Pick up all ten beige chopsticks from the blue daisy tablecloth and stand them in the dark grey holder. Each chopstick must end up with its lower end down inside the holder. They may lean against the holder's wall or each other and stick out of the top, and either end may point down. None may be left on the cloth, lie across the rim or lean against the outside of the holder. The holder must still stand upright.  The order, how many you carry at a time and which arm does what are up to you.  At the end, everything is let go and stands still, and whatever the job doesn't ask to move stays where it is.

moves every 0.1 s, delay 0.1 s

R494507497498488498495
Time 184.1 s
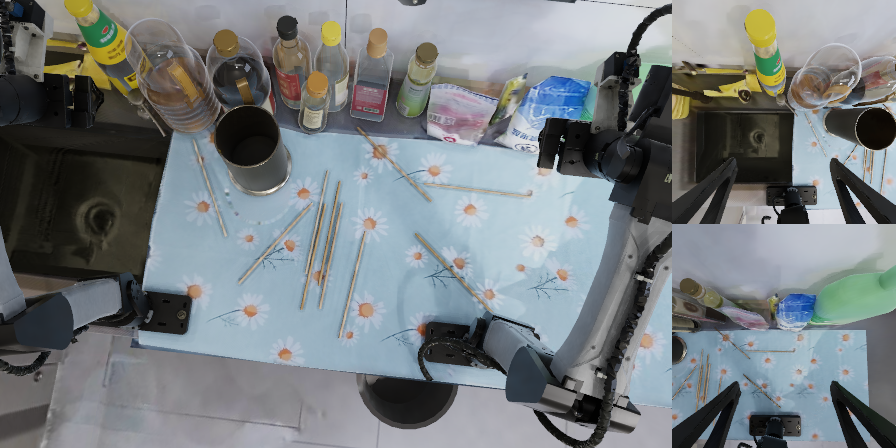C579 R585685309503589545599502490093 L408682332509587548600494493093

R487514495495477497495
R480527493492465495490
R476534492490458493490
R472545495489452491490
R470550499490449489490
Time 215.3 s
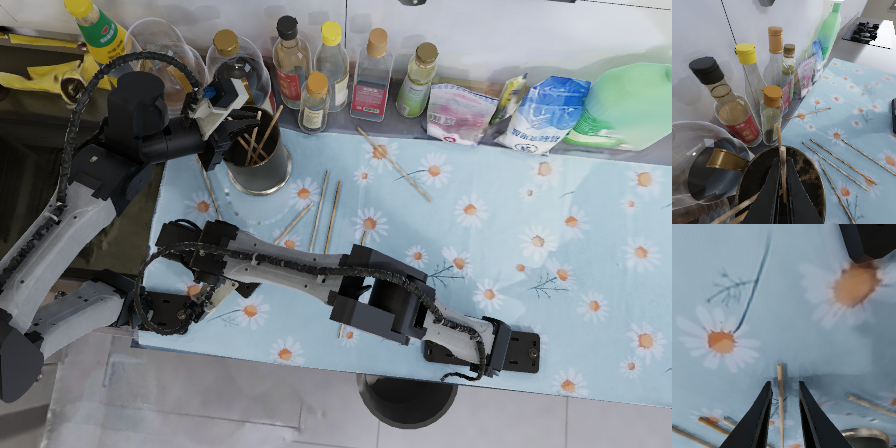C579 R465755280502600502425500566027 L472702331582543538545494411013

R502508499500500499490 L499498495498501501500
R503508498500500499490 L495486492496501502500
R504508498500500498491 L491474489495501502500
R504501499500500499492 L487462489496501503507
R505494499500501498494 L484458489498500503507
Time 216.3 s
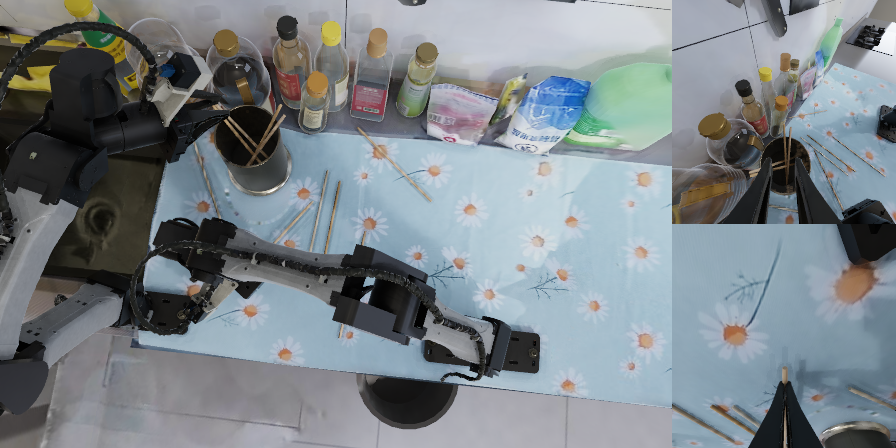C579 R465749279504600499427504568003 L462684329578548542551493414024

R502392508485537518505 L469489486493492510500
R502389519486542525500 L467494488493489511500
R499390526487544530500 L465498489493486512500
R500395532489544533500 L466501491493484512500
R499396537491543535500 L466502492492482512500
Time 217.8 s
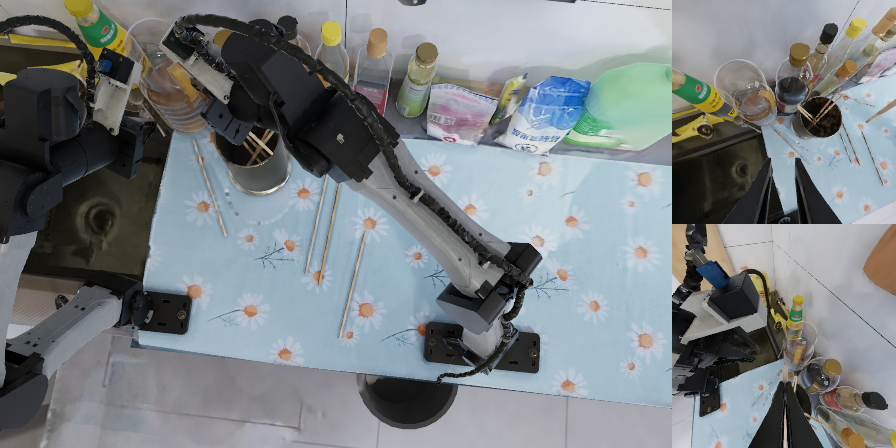C579 R461669327427553543551500586003 L436683323531573560591494460024

R499496521506511510500 L495508496496494505500
R502474512508508511500 L495508496496496504500
R502455508510505513500 L494507497496497504500
R503457506509504512500 L495507497497498504500
R504461503508504511500 L495506497497498504500
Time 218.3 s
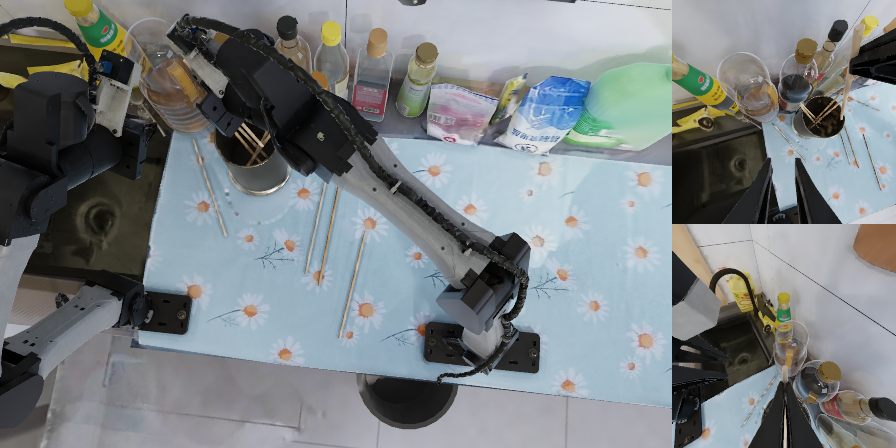C579 R459678333430551550558500581003 L436684322528575560593494465024

R505463503507504510500 L495506498497498504500
R505467502506503508500 L496506498497499504500
R504475501504502506500 L498504499498500503500
R502485501502501504500 L499502499
R500493501
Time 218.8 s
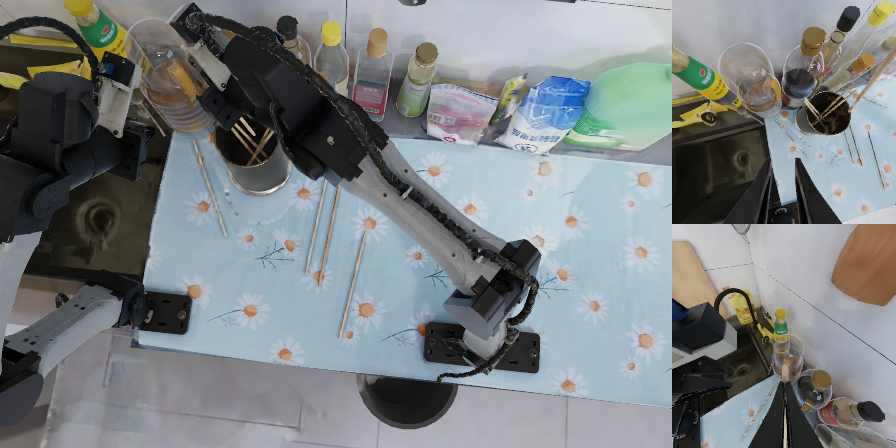C579 R459670334428543555561500580003 L435685321524577559594496466024

R500497500
hold
L501498500
hold
L501498500
hold
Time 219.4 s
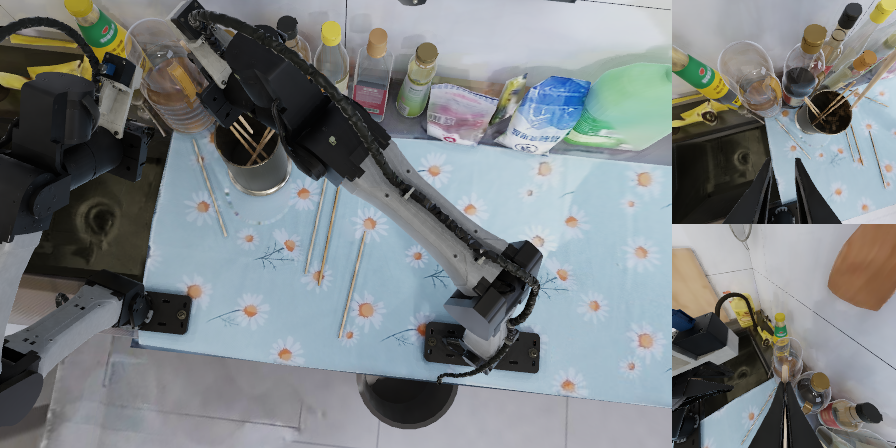C579 R459668334428541555561501579003 L434686321524578558594496466024

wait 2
R500502500
hold
R498501501504500504500
R496501502509500509500
R499521499510500511500
R501536498510500511500
R503550496509500510500
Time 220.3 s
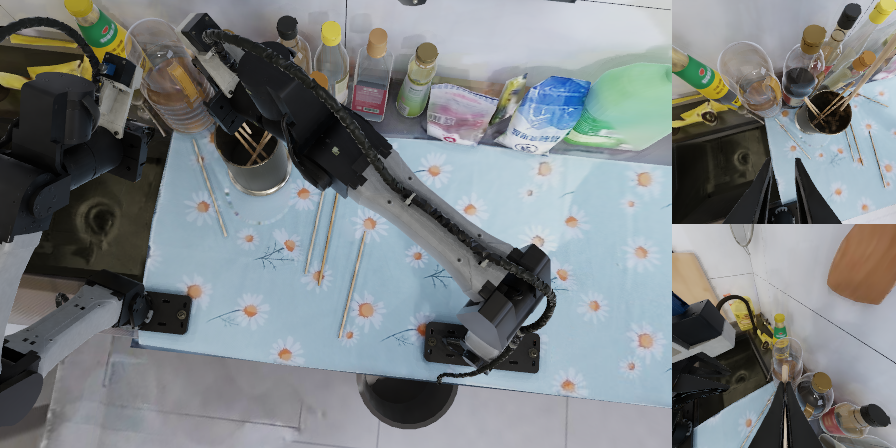C579 R460674334426535557561500579003 L435685321524577559594496466024

R503555495508500509500
R504551495506500507500
R504545494505500506500
R504531495504500504500
R503526496502500503500
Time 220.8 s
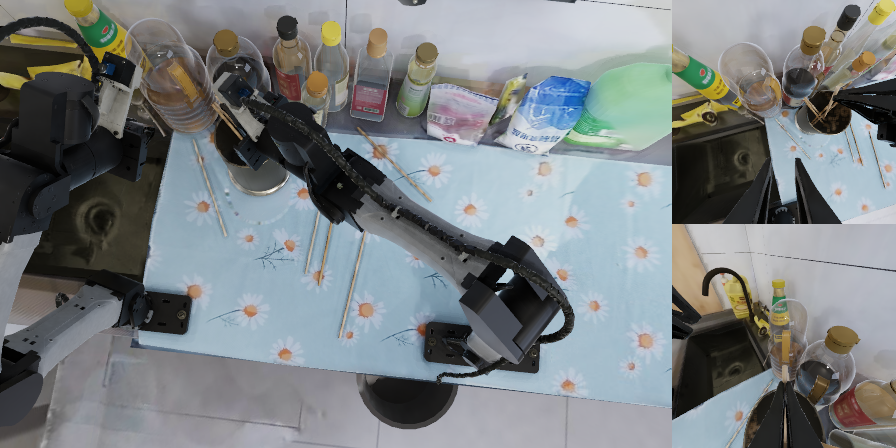C579 R463701331425533558561500579003 L435685321524577559594496466024

R502518497501500501515
R501516497500500499515
R502516497498500497510
R503517496496500495500
R506508490495498493500
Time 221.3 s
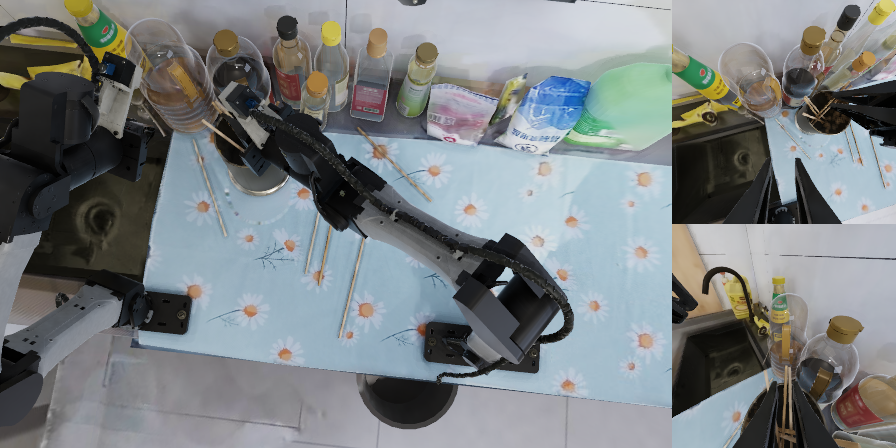C579 R464704331424530558561500579017 L435685321524577559594496466024

R508497485493496492500
R512490473491488489506
R514485464490480488506
R521496455488472483500
R525512447486466478500
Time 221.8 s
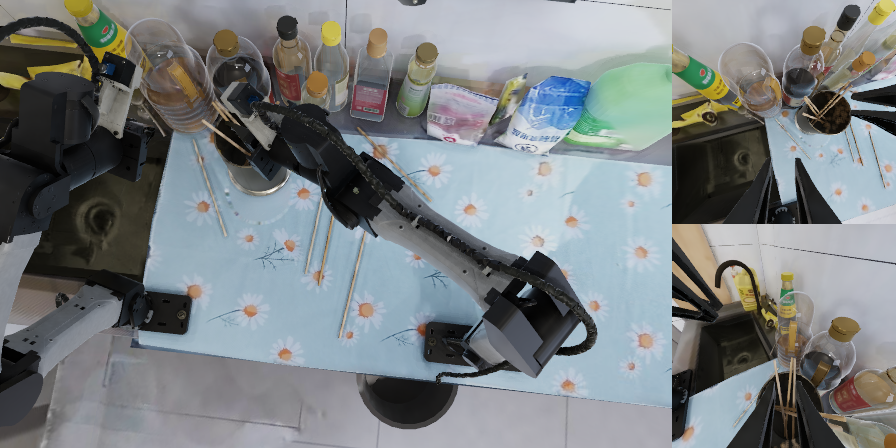C579 R468697325422539549554501584022 L435685321524577559594496466024

R530527442486462472500
R534534437486459470500
R537539437490458468500
R539541438492458467500
R537550442496458465500
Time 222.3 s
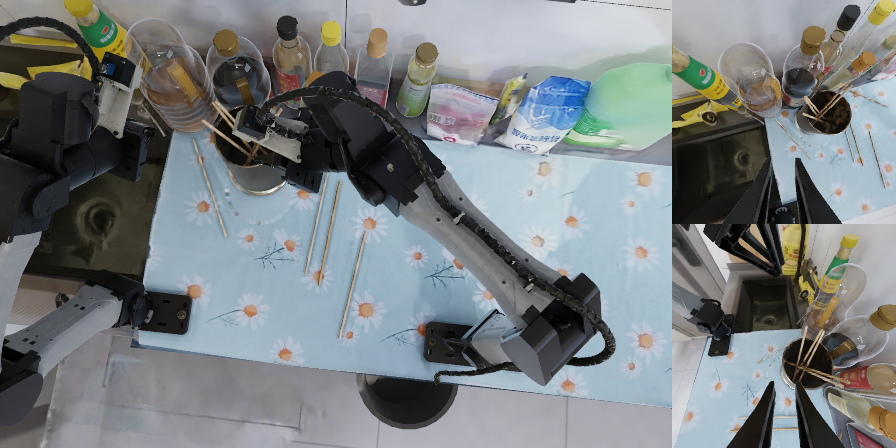C579 R480696311425564514517498599022 L435685321524577559594496466024

R536557447498458463500
R535563451502457463500
R534562456506456463500
R531562460510454465500
R529560467514454466500
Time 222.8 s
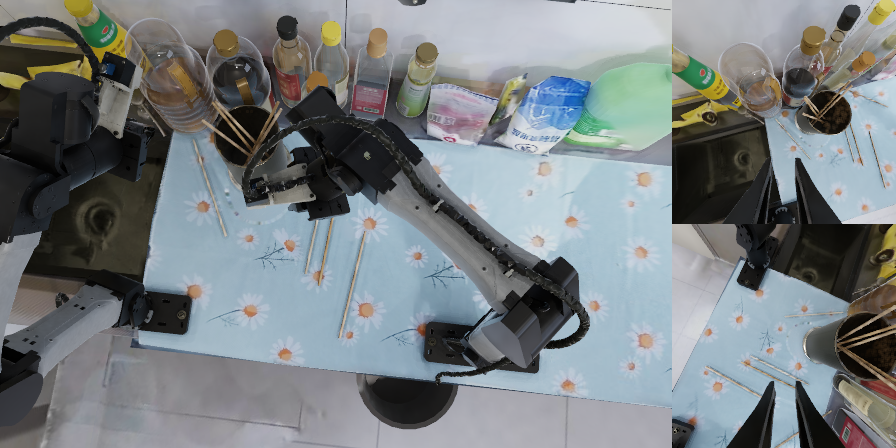C579 R489710298454588491468493594022 L435685321524577559594496466024

R526560472517454468500
R526563473519454468500
R524564476519456470500
R521561479521457473500
R519555482520461477500
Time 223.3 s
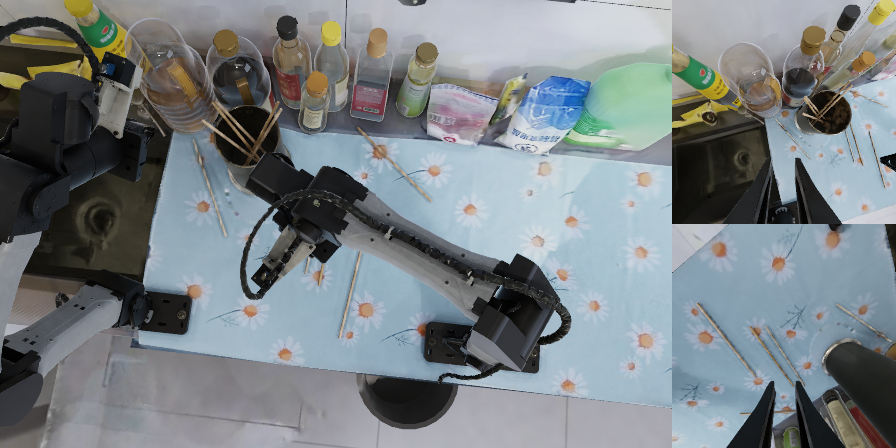C579 R492726289487599501421488560022 L435685321524577559594496466024

R518550483519464480500
R521541482513472483500
R524533481508478486500
R521521487504486489500
R518512491502491492500
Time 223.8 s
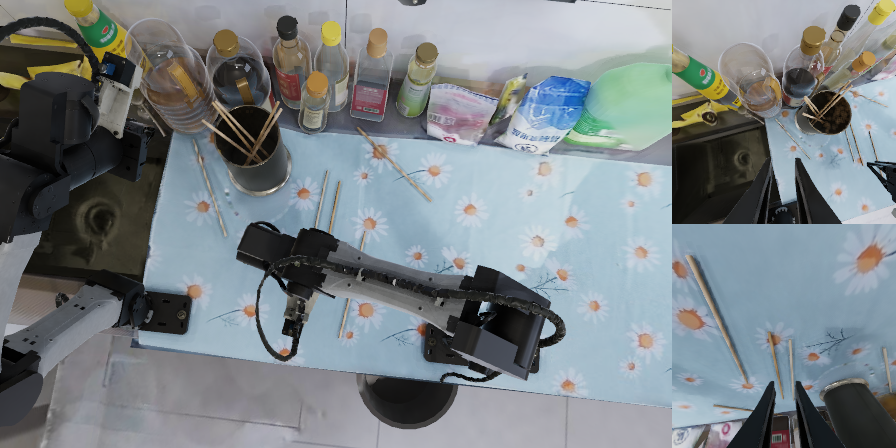C579 R494740281500598518404495526022 L435685321524577559594496466024

R515507495500495493500
R516507494499496492500
R518508492498496491500
R518509492498496491500
R518508492498497492500
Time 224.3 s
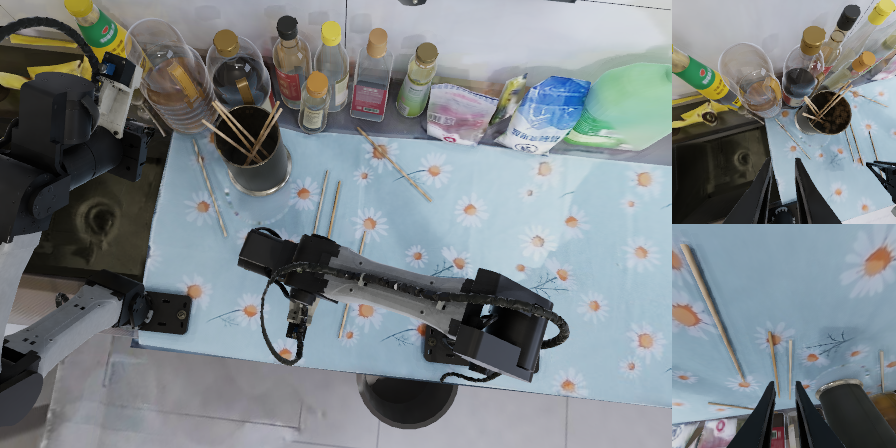C579 R494741282499598521403494522022 L435685321524577559594496466024

R515506493498498493500
R509503496499499496500
R503500498
hold
hold
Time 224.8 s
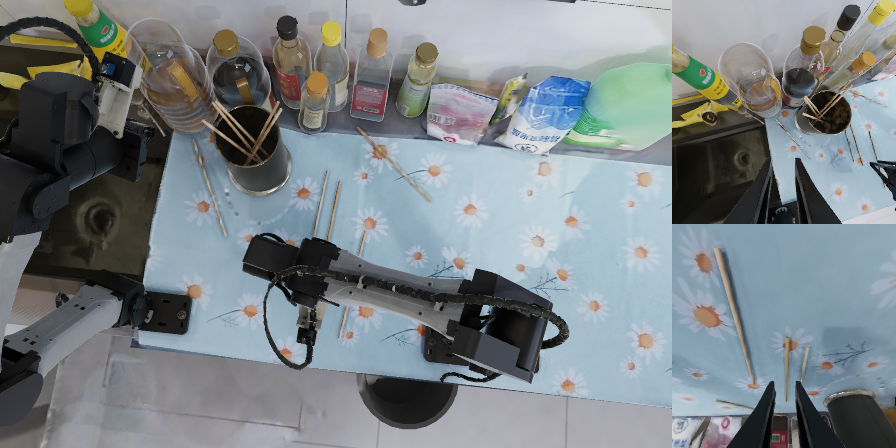C579 R497742280505598519402501520022 L435685321524577559594496466024

hold
hold
R498512501
R498523503
R497530503
R494532504
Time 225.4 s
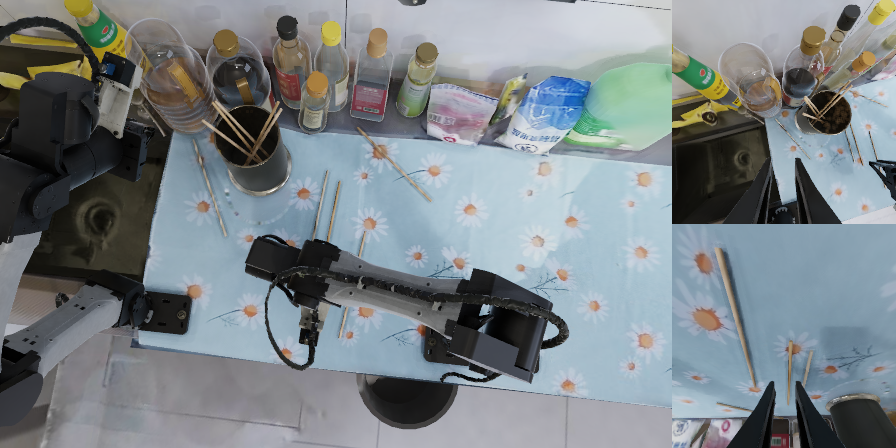C579 R498745279505598519402502520022 L435685321524577559594496466024

R492526505
R492520505
R493515505
R495514504
R497515503
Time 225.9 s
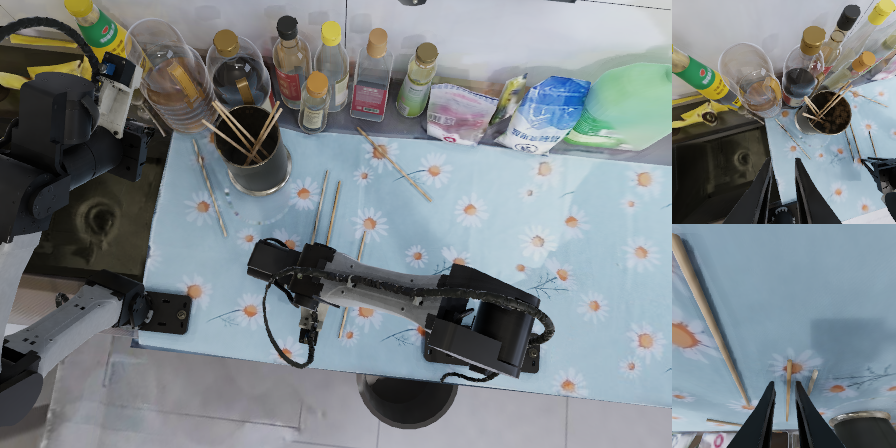C579 R497752280504598519402501519022 L435685321524577559594496466024

R498516503
R498514503499501500495
R498511503499501500495
R498509502500501500490
R498508501500500499491
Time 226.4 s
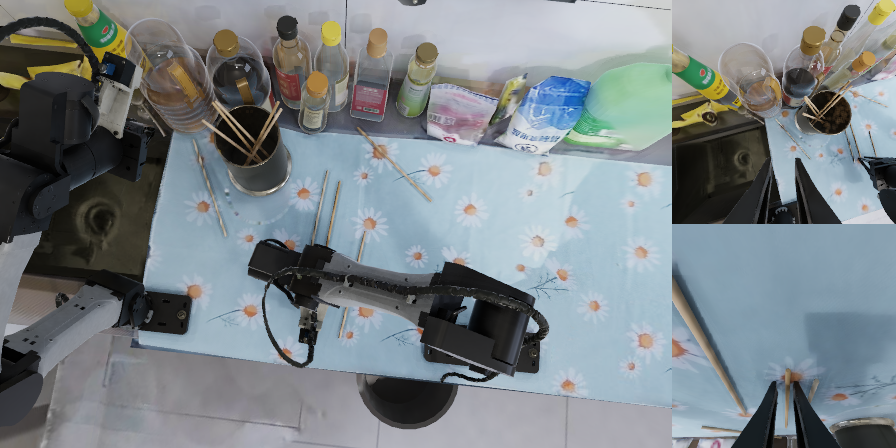C579 R497754280504598520402500519017 L435685321524577559594496466024

R499509501499500499492
R500508502499501499494
R500501501499500499495
R502494500
R502480500
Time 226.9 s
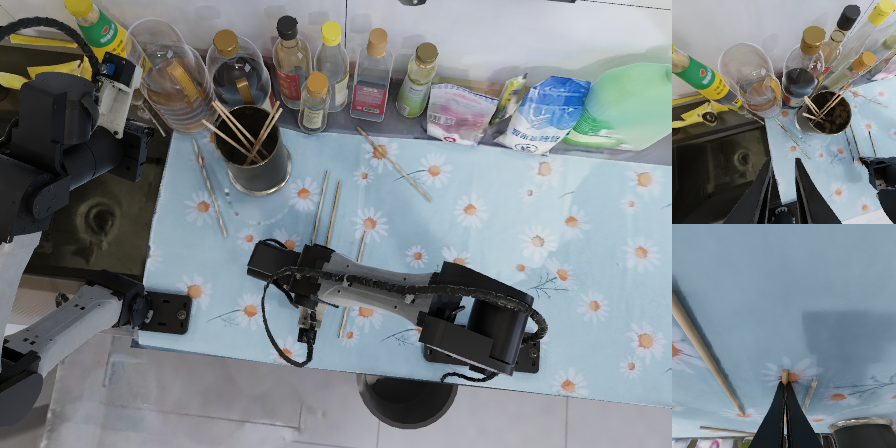C579 R497755280504598520402500519003 L435685321524577559594496466024

R502467500
R507443490492515498505
R513424480485529498500
R506411482480543505500
R500408486477551510500
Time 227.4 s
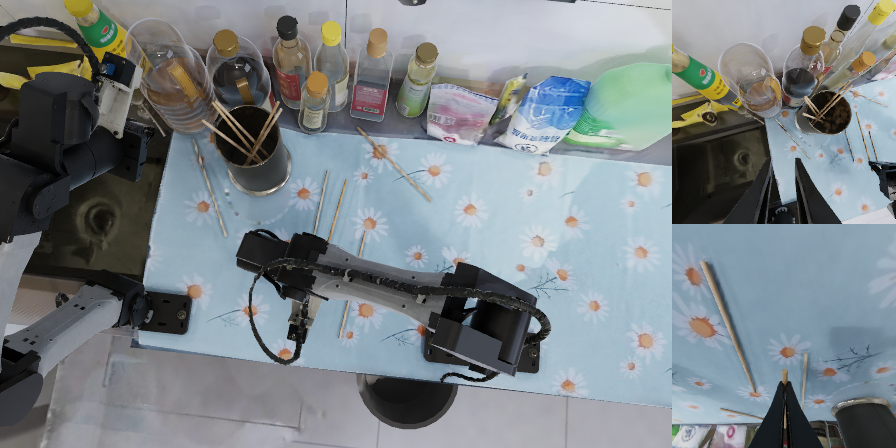C579 R496742279507599512405503532003 L435685321524577559594496466024

R494412497476554515500
R489415503476555519500
R486416512478553523500
R481416517479552526500
R476415526482549529500
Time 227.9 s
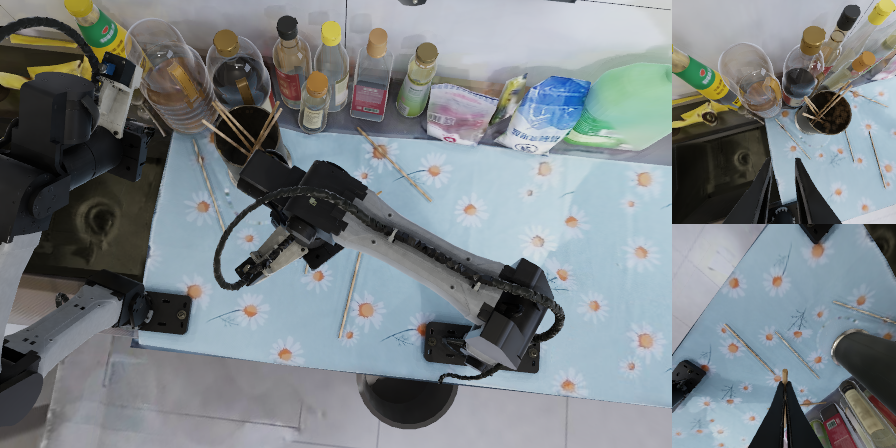C579 R492712286483598492444497583003 L435685321524577559594496466024

R472414533484547532500
R469415542487545534500
R466417549490544536500
R464418557496542537500
R463415562501541539500
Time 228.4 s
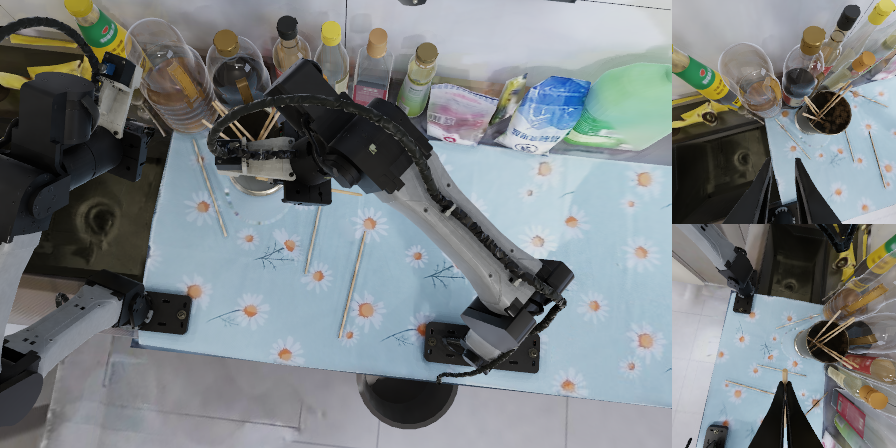C579 R484685302445583504502497600003 L435685321524577559594496466024

R463419564507540538500
R466422565511540537500
R469436560513536533500
R471445556514532530500
R475471538511523522500
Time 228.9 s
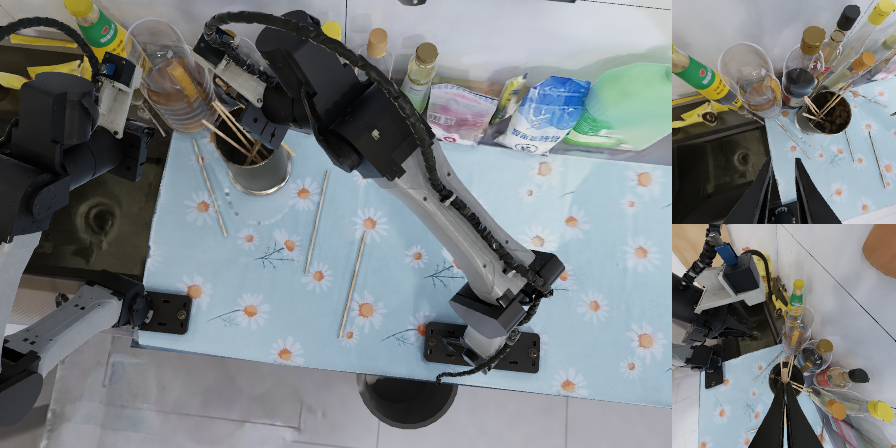C579 R471668324430560539548498588003 L435685321524577559594496466024

R480497525507515514500
R488500514504509509500
R494483507505506510500
R496464504508504512500
R497464502507503511500
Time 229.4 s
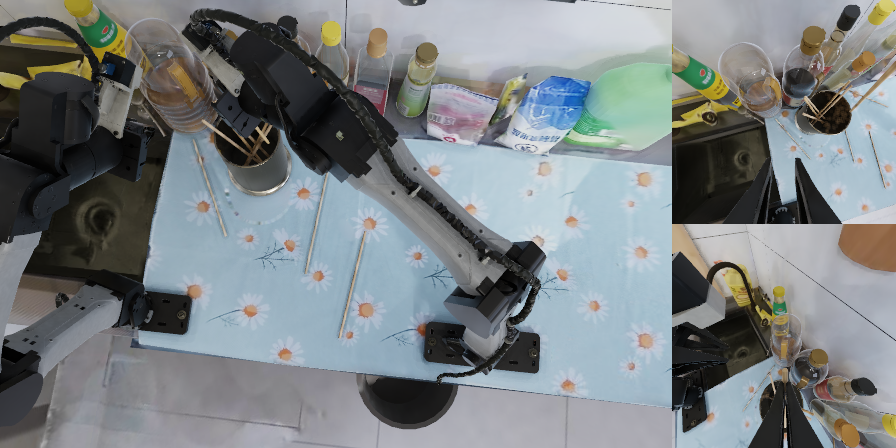C579 R465675331433555550560499580003 L435685321524577559594496466024

R498468500506502510500
R499470498505501509500
R499472498505501508500
R501476497504501506500
R503480497503500504500
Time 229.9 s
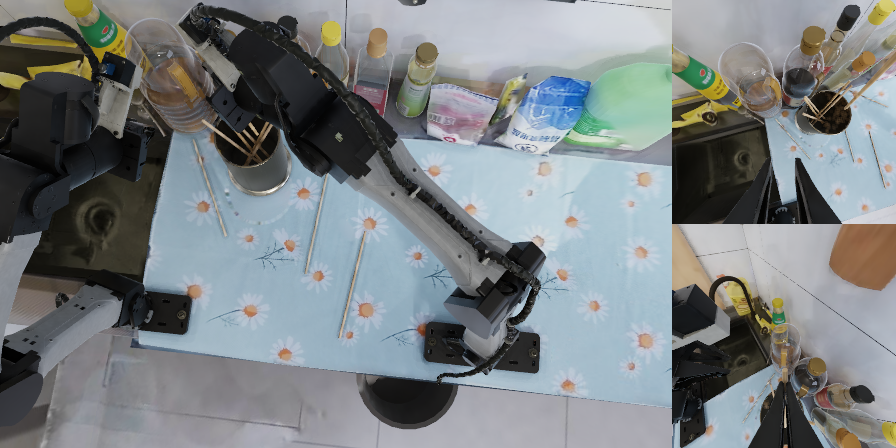C579 R463671332431550553561500579003 L435685321524577559594496466024

R503486498502500503500
R502491499
R501496500
hold
hold
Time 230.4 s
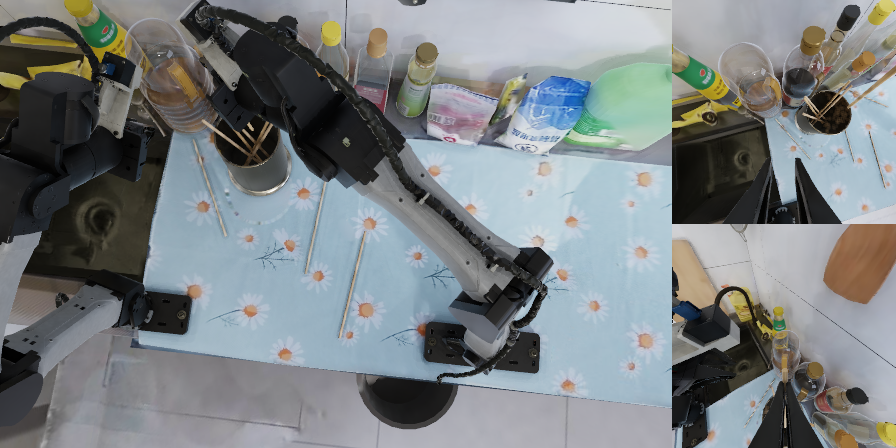C579 R464667332430546554562501579003 L435685321524577559594496466024

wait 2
R500502500
R500503500
R500503500
R498506502503500502500 L502503496499506500507
R495509505505500505500 L504505492497513501507
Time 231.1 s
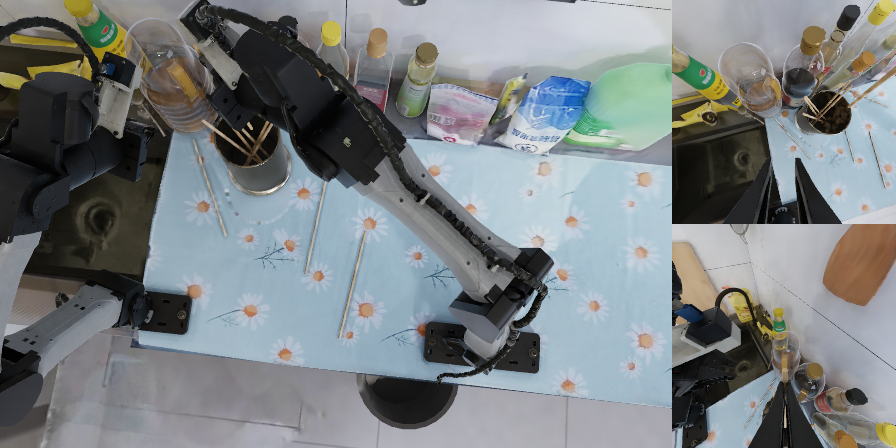C579 R464666332430545555562501579003 L435685321524577559594496466026

R496530504505500506500 L504509487496519502500
R496545504505500505500 L503513484494523503500
R498560502503500503500 L502516480492526504500
R497563502503500503500 L502519478491529505500
R499556501502500502500 L501522476490532506500
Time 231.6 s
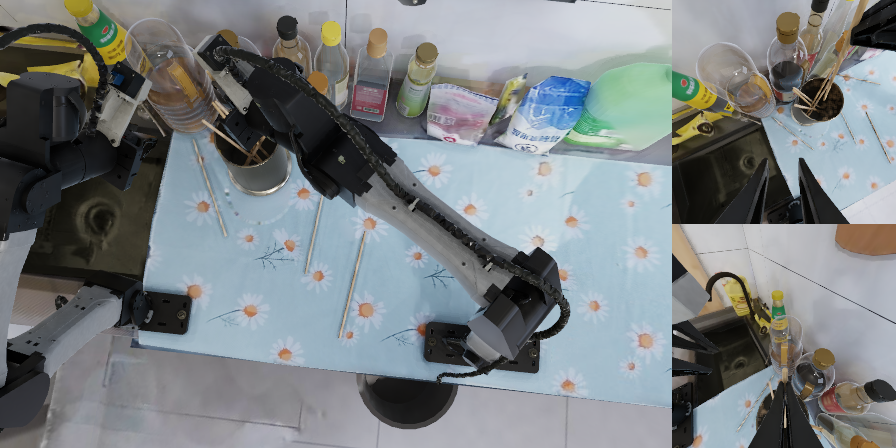C579 R464686331430545555562501579003 L435687318533579551584499446031

R500548500502500502500 L501524476490534507500
R501532500502500502500 L500525475490536508500
R501526499501500501500 L500526475490537509500
R501518499500500500515 L500527475490538510500
R501514499500500499515 L500529476490538511500
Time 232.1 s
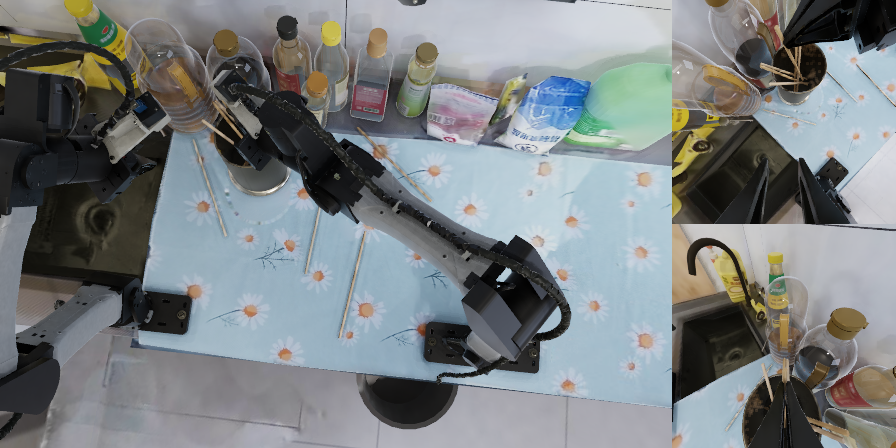C579 R465703331430547554562501579005 L435693313539587530557503418031

R503513498498500497510 L500530476490538512500
R505515496497500496500 L501533476490538513500
R509503493496500495500 L502535477492538515500
R513490490495501494500 L501536479493537516500
R526479487495503493506 L502537481495537517500
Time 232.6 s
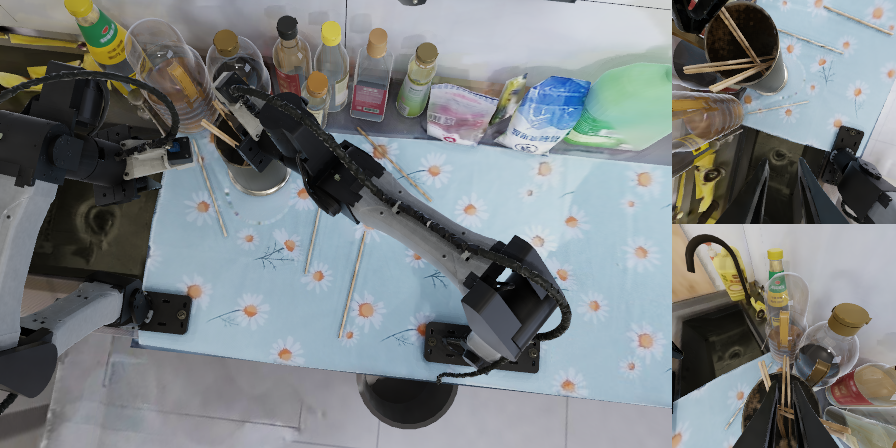C579 R466704330431549553562501579017 L438703308533594509514505401031

R536470485495506494506 L503537484497536517500
R552476480494510492500 L505538487500536517500
R562487478491513489500 L506538490502535517500
R574500477488516487500 L507537492503534516500
R581510474486517485500 L508538494504533516500
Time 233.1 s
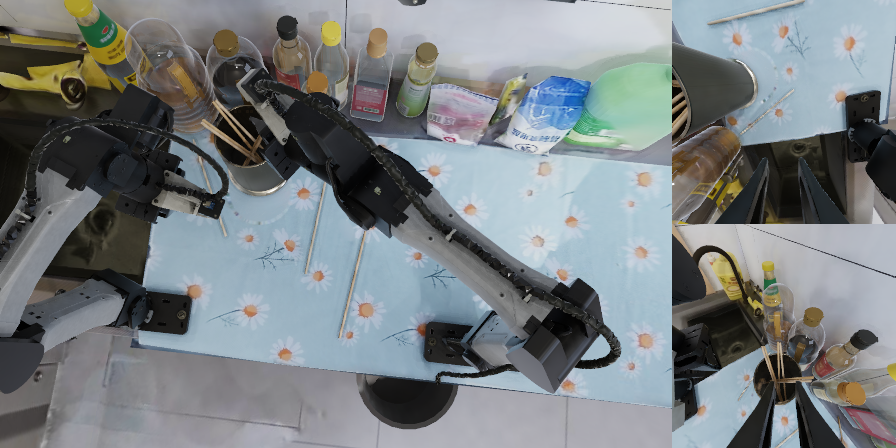C579 R481689322437553557567501574022 L444715302516599499465505407031

R586517471484518484500 L509537495505532515500
R588524467482517484500 L509537495506531514500
R587529466481517484500 L508536496507529512500
R586532466480516484500 L507535497507528511500
R580532467481515486500 L506533499506526510500
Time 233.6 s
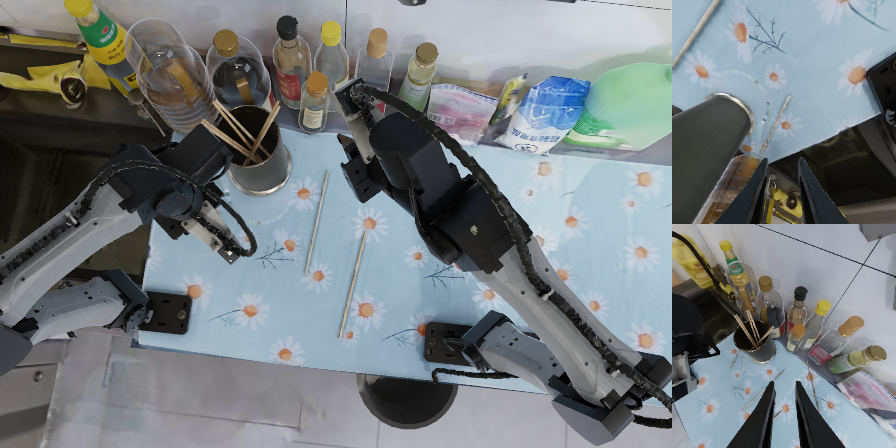C579 R513683312455565561582502558022 L451728298503600506428507431031

R576530468481514487500 L506532500505524510500
R567529471482512490500 L504530500504521509500
R559527474483510491500 L501529499503519508500
R546522480487508493500 L496525497500514508500
R536518486490507495500 L492522495498510508500
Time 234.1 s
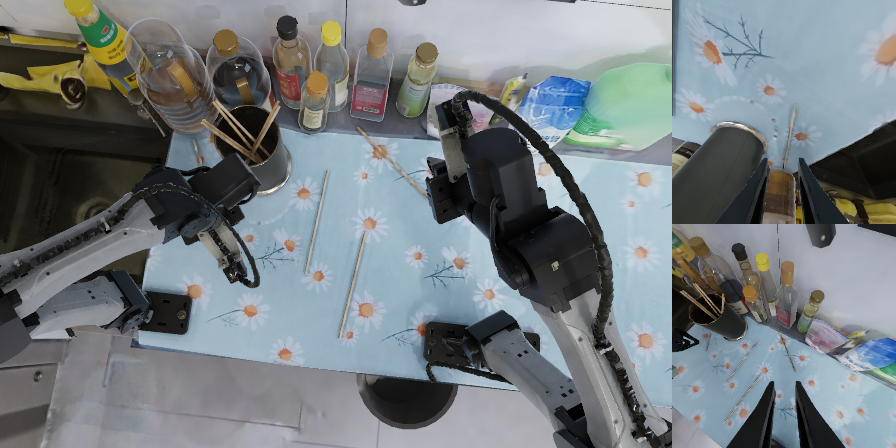C579 R542685303475576561593501537022 L456738298500599514411506455031

R521516491492503496500 L490516494497506507500
R509515493493500497500 L489513493496503507500
R501515495494497497500 L489510493496502506500
R499514496494497498500 L489510492496501506500
R500514496495497498500 L488509492496500506500
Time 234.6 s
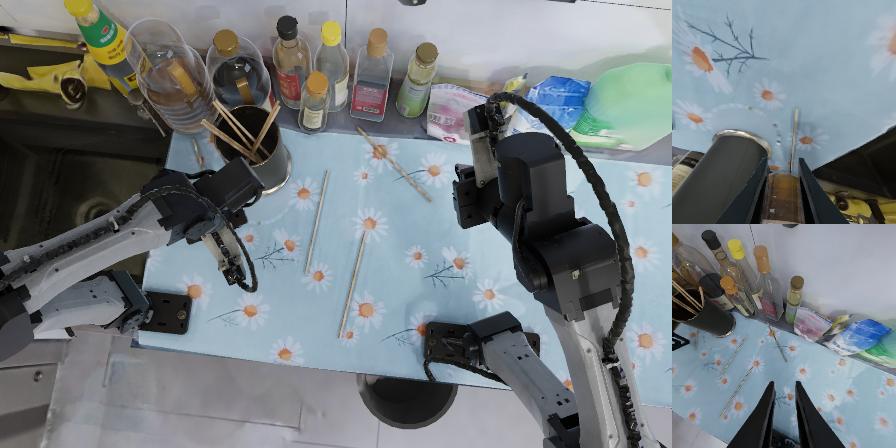C579 R549686301480578560595501530022 L457740298499599516408506461031

R499514496495497497500 L488509492496500506500
R499513497495498497500 L489508492496500506500
R500509498496499498500 L491506494497500505500
R501506500 L493503495498500503500
R501504500 L496501497
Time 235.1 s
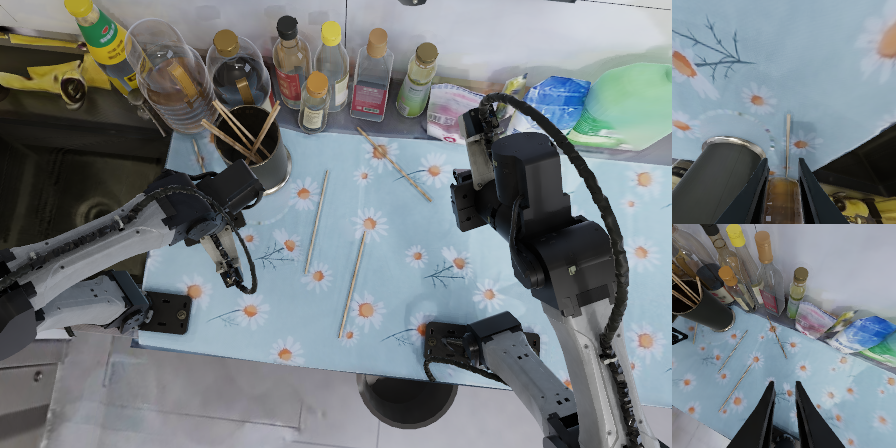C579 R549688300481580556595500532022 L455743297495599513408501461031

L498500498
hold
hold
hold
R496502497499495500508 L501510500
R493504493497490499508 L502521500
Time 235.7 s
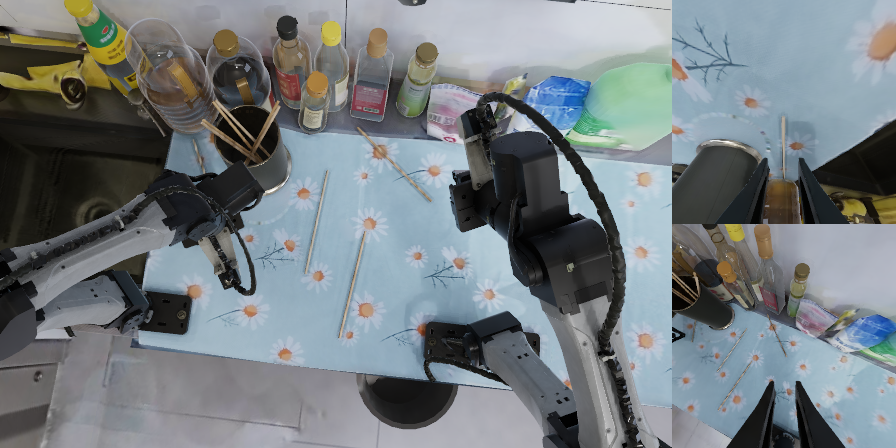C579 R549689300481581555594500533024 L454743296494599512408499461031

R490506489495484498505 L502528501
R488507487494480497500 L506528504
R487508486494476497500 L509520506502499497500
R487507485494474496500 L510513507503499496500
R486506484495470496500 L510509507503500496500
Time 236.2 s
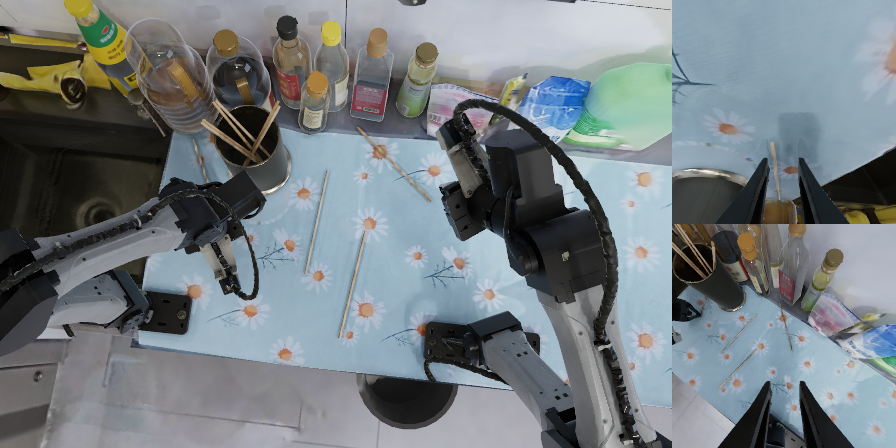C579 R546693297473586544586500552030 L452753294491599510408495462031

R485507484495468495500 L508508506503500497500
R484507484496465494500 L506509505502500498500
R484507485496462493500 L505510504
R484509486497460492500 L505508504501499498495
R483511486498458492500 L505506504501499498495
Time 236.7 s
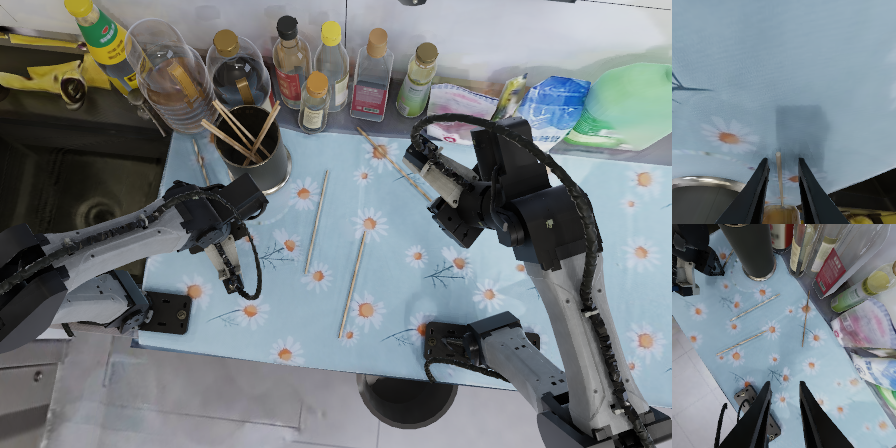C579 R542699293468592523559500580030 L453755295492599511408497462030

R483514487499456492500 L503506503501499498490
R483515489499455491500 L502506502501499499490
R483518491500454491500 L501506502500499499490
R483520493501454490500 L501506501500499500491
R485521495503454490500 L500500501500499500493
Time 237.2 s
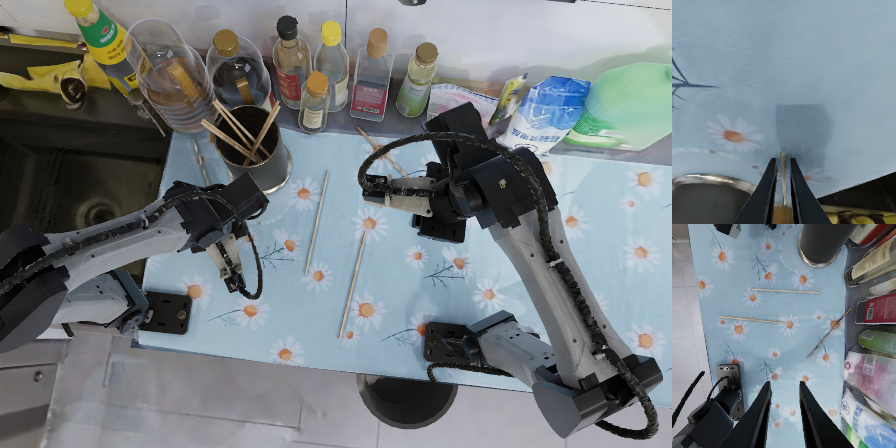C579 R535707292473596503509500600030 L454755296493599513407499462013

R486524498504455490500 L499493499500499500495
R486527500505456490500 L495473482493485501495
R486530501506457490500 L491453464487471502500
R486532501506459491500 L504429463485459495500
R485532502507461491500 L515417466484453490500
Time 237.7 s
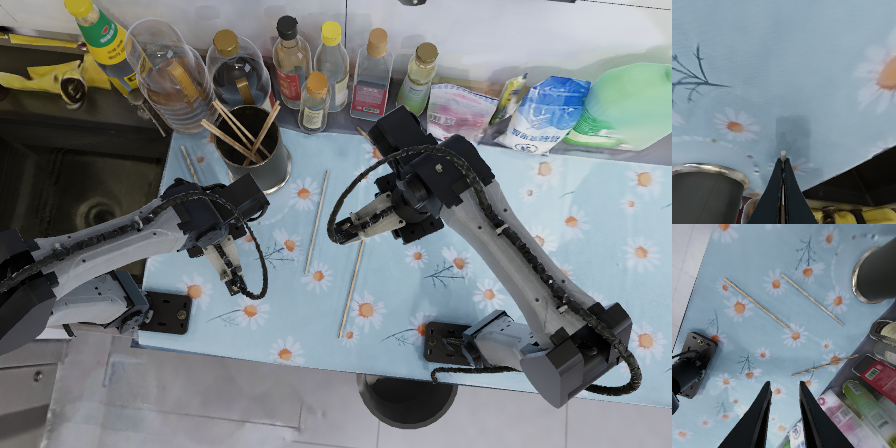C579 R527717294485599495454497589030 L453748292491599507413496451003

R483532503507463492500 L523412479482448485500
R482532502508465492500 L528412488481446481505
R480531501508469493500 L530414502482445477500
R480530500508472493500 L531416513483445475500
R477527499509476493500 L533420524485447473500
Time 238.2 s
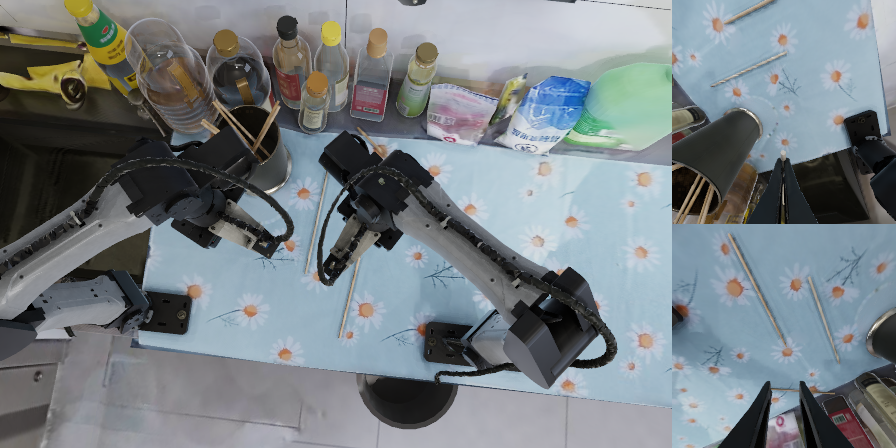C579 R517729294495600499419497559030 L465712294519598497456505410003

R476525497509478493500 L535420533488448471500
R474522495509482493500 L533422540492452470500
R474520493509484493500 L532422545494456469500
R474518492509487493500 L532425551497463470500
R474515491509489494500 L533425557499469470500
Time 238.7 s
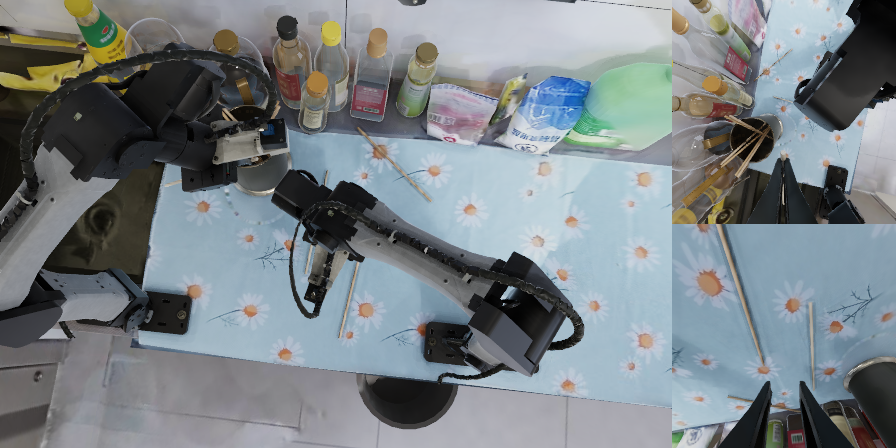C579 R503738291501600509406497534030 L475682311550586511516504401003

R475510492508492495500 L533433562503477469500
R475506494508495496500 L531440564507483469500
R477502495507497497500 L520467552506488475500
R481501495505498498500 L512485542505492481500
R490500497503500498500 L508491526504496486500
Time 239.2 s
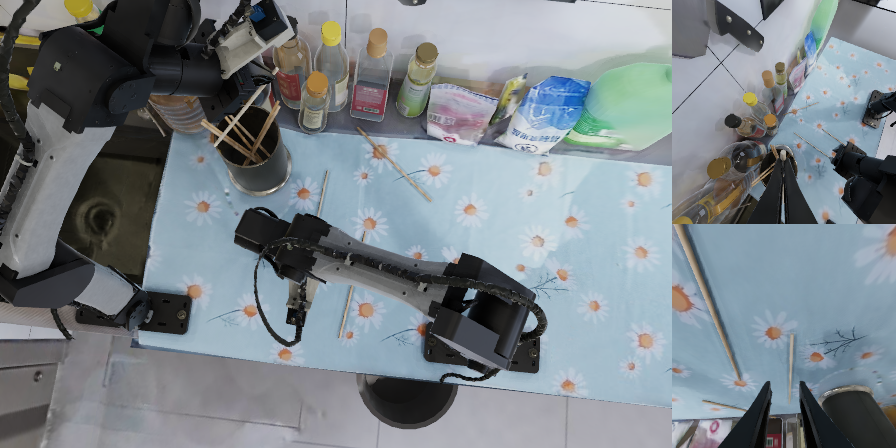C579 R492743286503599517402500520030 L483666332565570529543497410003

R496498500 L507484515505498489500
R499497502502502498500 L507474508507500489500
R500497502 L506474505507500490500
R500497502 L504475504507500491500
R500498501 L503476504506500491500
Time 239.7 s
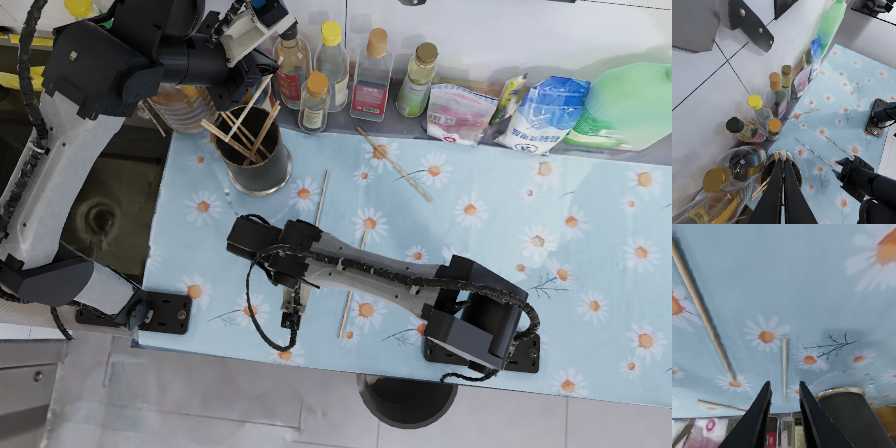C579 R490743286503598519402499519030 L484669336567568530545494411003

R501498500 L502479503506500493500
R503499499 L501484502504500495500
R504500499 L501489501503500497500
R503500499 L501494501
L500497501
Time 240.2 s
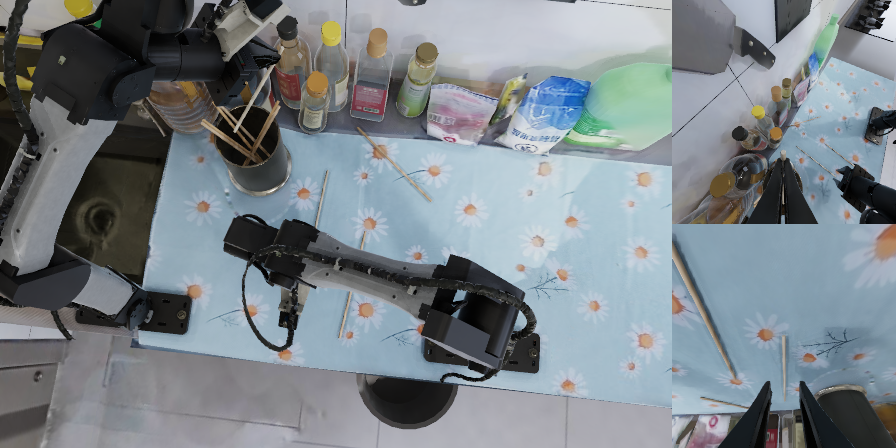C579 R490742286505598520402501521030 L484664337572562532545495411003

hold
hold
hold
hold
hold
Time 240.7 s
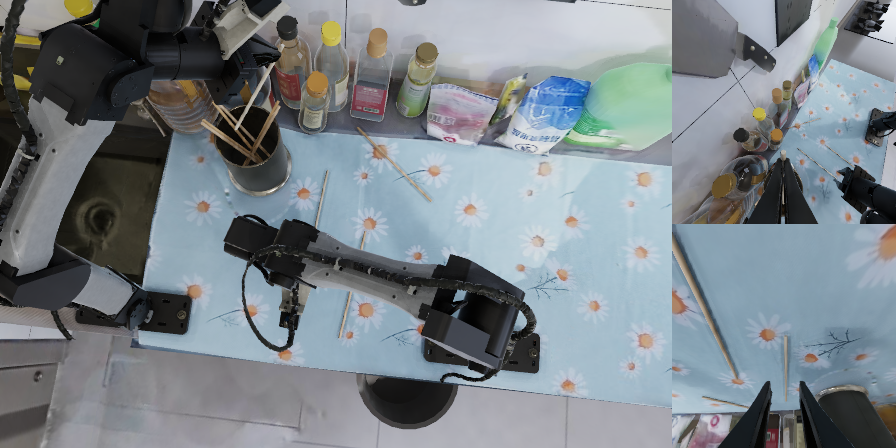C579 R491742286505598519402501521030 L485663337572561533545496411003

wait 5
R499511500 L501502504505501495500
R498523501 L503502508511502489500
R499530501 L498520504513502486500
R501534499 L495530500514503484500
R501526500 L491542497513503484500
R499518500 L490546496512503485500
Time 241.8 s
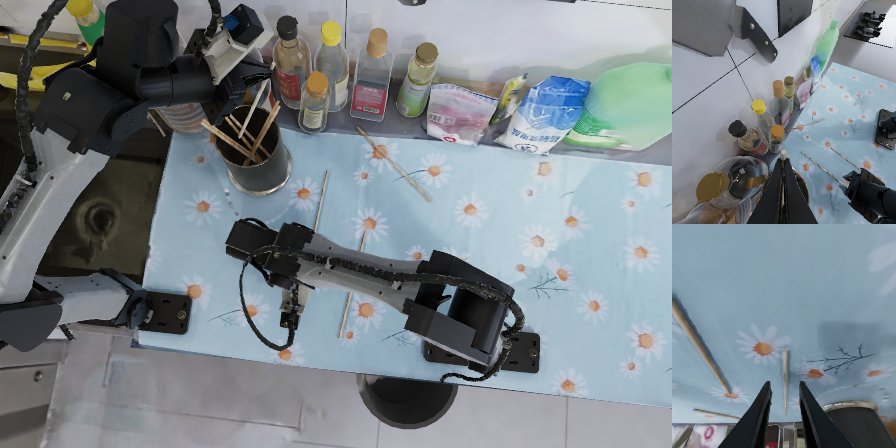C579 R491750286506598519402502521030 L480675336577552537545497411003

R499513500 L492543497509503487500
R501512500 L492540496507502490500
R503514499 L495530497504502492500
R504515498 L496524496502502495500
R504513498499500499495 L499513497501502496515
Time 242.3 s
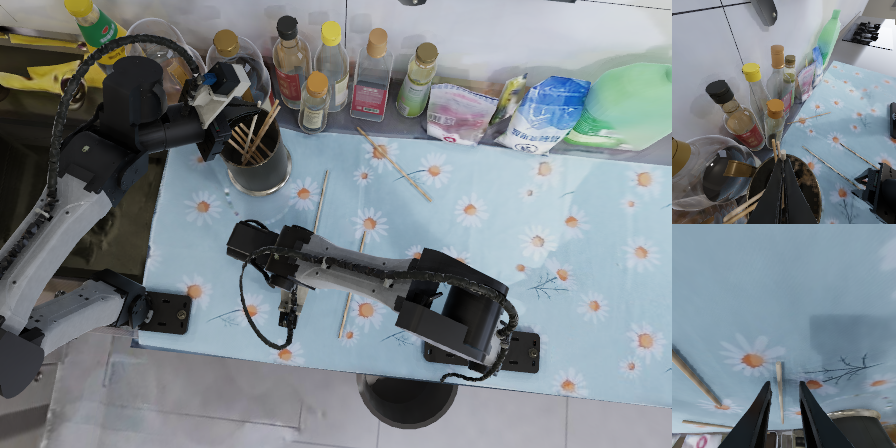C579 R489753286504598520402500521030 L473696333581544539545496411003

R504510498499500499495 L500509497500501498516
R504508498499500499490 L500507494498501500510
R505508498499500499490 L499507492496502501500
R505508498499500499490 L497496485495505502500
R505508498499500499491 L495484479494508502500
